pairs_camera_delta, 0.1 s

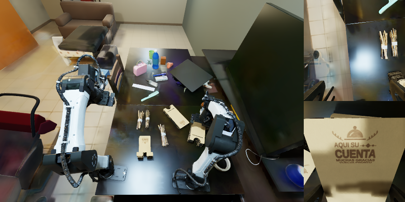R 319 170 821, -3 65 76, 94 27 -19, 94. L -251 3 642, 3 25 97, 100 9 -5, 94. Camera 798, 3 -64 -77

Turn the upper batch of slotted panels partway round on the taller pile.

R: position x=+0 y=+5 z=+6 rotation rx=-0.6 ry=-0.2 rz=+0.1
